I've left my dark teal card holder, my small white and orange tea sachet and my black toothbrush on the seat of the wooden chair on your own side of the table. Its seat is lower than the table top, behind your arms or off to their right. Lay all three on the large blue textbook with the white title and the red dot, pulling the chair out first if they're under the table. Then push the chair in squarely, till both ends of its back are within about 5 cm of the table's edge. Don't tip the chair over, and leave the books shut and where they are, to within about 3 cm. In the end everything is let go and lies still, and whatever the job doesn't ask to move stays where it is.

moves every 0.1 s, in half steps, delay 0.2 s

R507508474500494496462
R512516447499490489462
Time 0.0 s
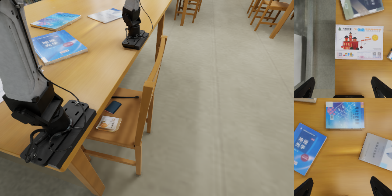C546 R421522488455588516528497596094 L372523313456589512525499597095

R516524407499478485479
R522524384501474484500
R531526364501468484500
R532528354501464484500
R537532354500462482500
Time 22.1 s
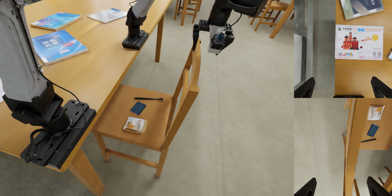C546 R554569379496600503402496518089 L372523313456589512525499597095

R394476503482512487500
R390500503480514487500
R404550501480516492500
R419588494480518496500
R444626486480516501500
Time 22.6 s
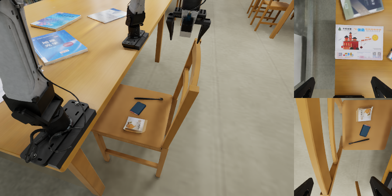C546 R532563385501600497403502525094 L372523313456589512525499597095

R460648478479516502500
R473656473477516503500
R479656468472516503500
R482658464470518504500
R479666468472520507500
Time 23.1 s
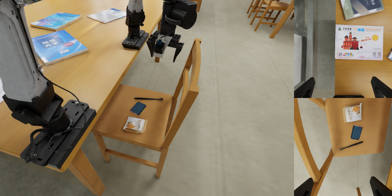C546 R518588390495600493405498533094 L372523313456589512525499597095

R479664475470520508500
R479656475469518509500
R479644477466516508500
R481636476465514506500
R474616479463514503500
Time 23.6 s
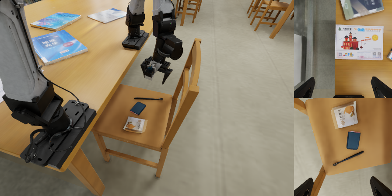C546 R511619392485598485409492540094 L372523313456589512525499597095

R468600480462514501500
R457580486463514498500
R452570488463516498500
R446562495470516499500
R448560499478514500500
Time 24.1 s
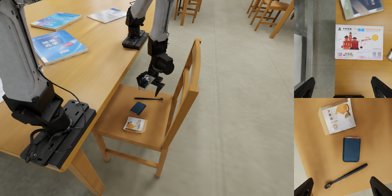C546 R503641395479594473411493545094 L372523313456589512525499597095

R460560500484510499500
R465560502489508501500
R479542502492504502500
R487524497494502501500
R492508497494502501500
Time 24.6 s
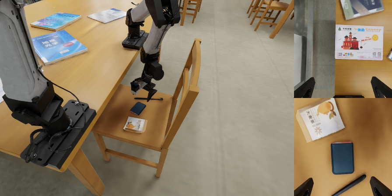C546 R495653396476592468415496552094 L372523313456589512525499597095

R489508505
R486510512
R485510514
R487510515
R489506514
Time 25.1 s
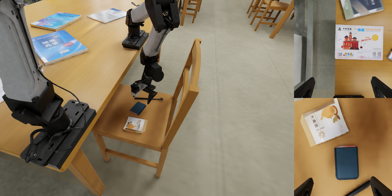C546 R496654394477590464415499553094 L372523313456589512525499597095

R495502507
hold
hold
hold
hold
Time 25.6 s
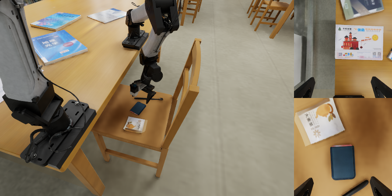C546 R494655395476590465415498553094 L372523313456589512525499597095

R498532501502498499500
R498564501501496497500
R496580500
R497574495
R504550482497496495500
R509538478497496495500
R514518484497496495500
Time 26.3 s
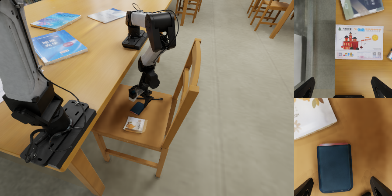C546 R491668397474591467416495554094 L372523313456589512525499597095

R516506492499494494500
R500500500500500500500
hold
hold
hold
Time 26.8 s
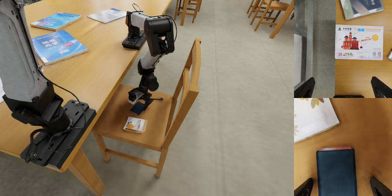C546 R491670395474590465416496554094 L372523313456589512525499597095

R508506498501496497500
R518510496502494495500
R518510496502494495500
R516510496502494495500
R513508500503494496500
R513508500503494496500
R513508500503494496500
R513508498503494496500
R510508502503494496500
R511508504503494496500
R511508504503496496460
R511508504504496496460
R507508505505496497471
R504506513506496499484
R504506513506496499484
R504506513506496499484
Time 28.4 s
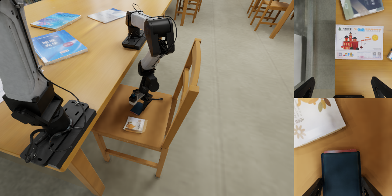C546 R492671393476590463415499553064 L372523313456589512525499597095

R504506512506496499490
R504506509505496497490
R503504510
R503504510
R503504510
R503504510
R503504510
R503504510
R496480533513502504490
R490454556522506509490
R498416559527506513490
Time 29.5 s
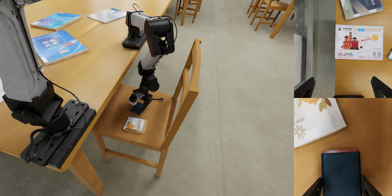C546 R492671393476590463415499552064 L372523313456589512525499597095

R508386534521508516490
R526374489509508513490
R530376474504510513490
R520382486509508518490
R511386499515506521490
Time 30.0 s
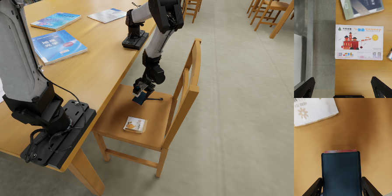C546 R496655401472593478413485548064 L372523313456589512525499597095

R509372500518500518490
R516356487514496511490
R508332485512492501490
R501320488512488492490
R480316496512486487490
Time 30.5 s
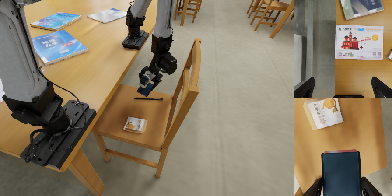C546 R503632399468594485413478544064 L372523313456589512525499597095

R465316497511488486490
R445326496508488485490
R433332495504488487490
R402358504501492488490
R379378513500496491490
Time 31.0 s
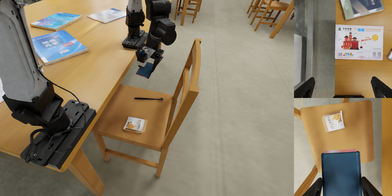C546 R500599394481597486408487538064 L372523313456589512525499597095

R357406527498502492490
R352420531495504494490
R351432532490504498490
R351438528483502502490
R345442526479502508490
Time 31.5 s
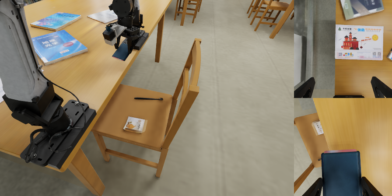C546 R473581399488599490411494546064 L372523313456589512525499597095

R338444525475504513490
R330448527471504519490
R321452527469506522490
R313464528468506529490
R305470530466508535490
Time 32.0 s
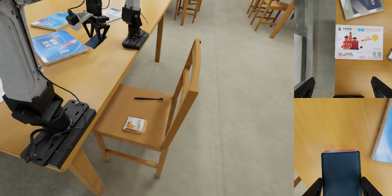C546 R442576410487598486419497558064 L372523313456589512525499597095

R310490537468510538490
R313504542469512540490
R360532529476508532490
R402550515482504527490
R448548499487498520490
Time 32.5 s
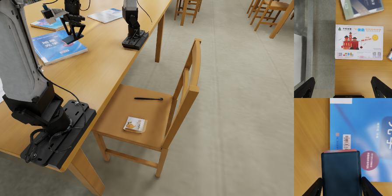C546 R412582424478595477428500570064 L372523313456589512525499597095

R472542494489498514490
R470512493490500516490
R468496494493502517490
R471492496494502514490
R477490498495504512490
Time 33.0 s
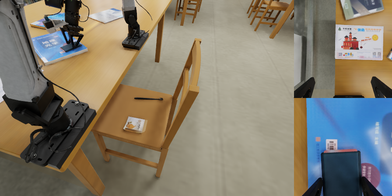C546 R407593425476593473427501569064 L372523313456589512525499597095

R479490499496504511490
R479490499496504509490
R482490500496504509490
R485488501496504506490
R490490498498502505490
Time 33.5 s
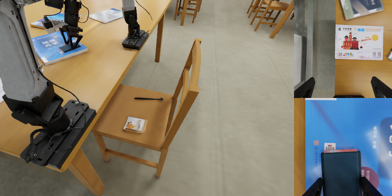C546 R406593425474592472427500569064 L372523313456589512525499597095

R495490498
R496492497
R499492498
R499492498
R499492498
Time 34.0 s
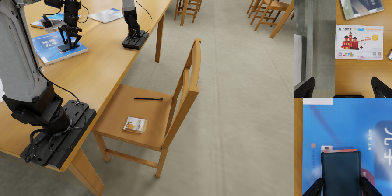C546 R405593425472592472428499569064 L372523313456589512525499597095

R499492498
R499492498
R499494498
hold
hold
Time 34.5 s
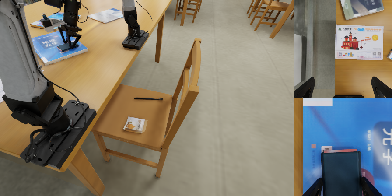C546 R404592425471591472428499570064 L372523313456589512525499597095

hold
R506502504500500496518
R513506504501500493518
R514490502501500493515
R513474503502500495500
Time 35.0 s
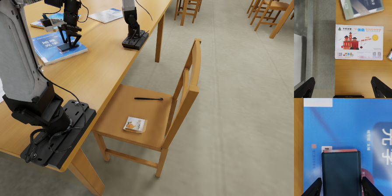C546 R405592425471591472428499570073 L372523313456589512525499597095

R511456504504498494500
R507444505504498496500
R522440500511488495500
R539442494517480494500
R574454474526460494514
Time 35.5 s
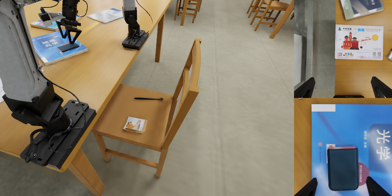C546 R405585425472592472428500570081 L372523313456589512525499597095

R598466455532446493513
R624482440535434494508
R635490435536428496500
R637498434533426499500
R639506433532426502500
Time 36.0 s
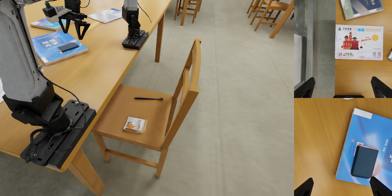C546 R421575413481595475411494545094 L372523313456589512525499597095

R639516438530426503500
R639522438530426505500
R635526439527426509500
R632532434524426513500
R629538427521424514500
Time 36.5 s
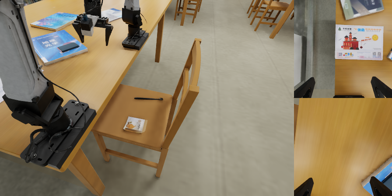C546 R450574394490598480401488491094 L372523313456589512525499597095

R625540415515420517500
R617554408512418519500
R612570402507414519500
R588602412510418520500
R567628420511424521500
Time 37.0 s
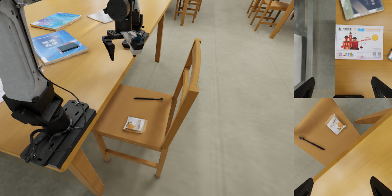C546 R480582377495599486422487439094 L372523313456589512525499597095

R541652435513434522500
R526664445515440521500
R514670453513444518500
R513674455513446512500
R497674463509452500500
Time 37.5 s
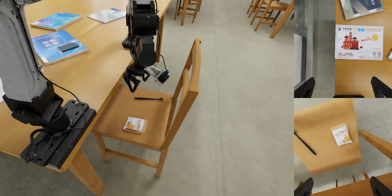C546 R494608365491599494456490411094 L372523313456589512525499597095

R482676473507456492500
R468664489507466487500
R456652497507476483500
R465624506506484486500
R480604514506486490500
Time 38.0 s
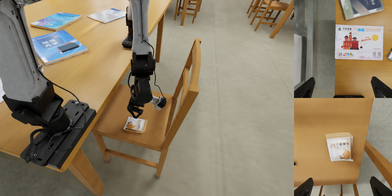C546 R493641359494600498477496403094 L372523313456589512525499597095

R496570518506488495500
R501546520507490496500
R502530521508492498500
R501526524508494498500
R501526529511494499500
